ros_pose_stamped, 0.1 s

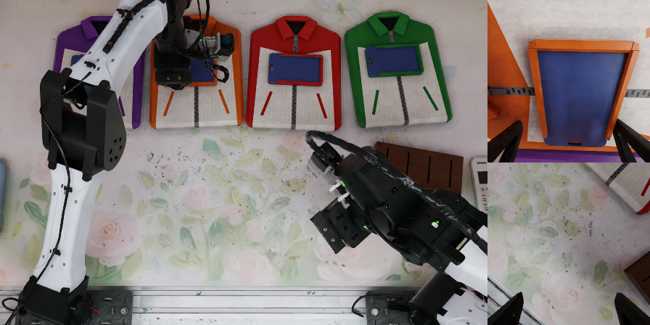R 168 -146 126, 32 27 -91, 65 -76 0, 89. L 474 142 36, 5 2 -100, -100 -4 -5, 90. Camera 1 -2 872, 30 1 -95, 0 -100 -1
right_pose: {position: {x: 0.1683, y: -0.1462, z: 0.1255}, orientation: {x: -0.917, y: -0.336, z: -0.200, w: 0.075}}
right_gripper: {position: 0.0893}
left_pose: {position: {x: 0.4739, y: 0.1424, z: 0.0364}, orientation: {x: -0.722, y: 0.691, z: -0.010, w: 0.023}}
left_gripper: {position: 0.0895}

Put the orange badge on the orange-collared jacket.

right_pose: {position: {x: 0.1680, y: -0.1463, z: 0.1254}, orientation: {x: -0.917, y: -0.336, z: -0.200, w: 0.075}}
right_gripper: {position: 0.0900}
left_pose: {position: {x: 0.4737, y: 0.1406, z: 0.0479}, orientation: {x: -0.721, y: 0.692, z: -0.016, w: 0.020}}
left_gripper: {position: 0.0905}
